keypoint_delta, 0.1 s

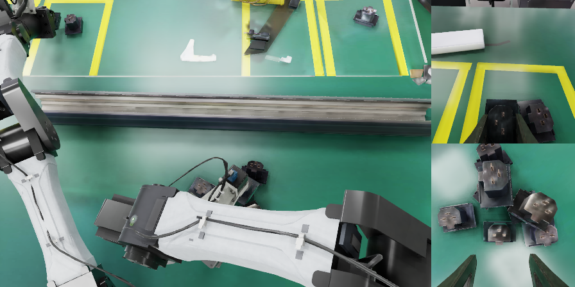R -37 626 151, 27 91 32, 78 -2 -62, 60. L -465 640 690, 2 51 86, 100 -1 -2, 30. Camera 699, -5 89 44, 100 6 0

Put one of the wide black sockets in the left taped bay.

R499512507502499499495501505 L491513497471504499531504498
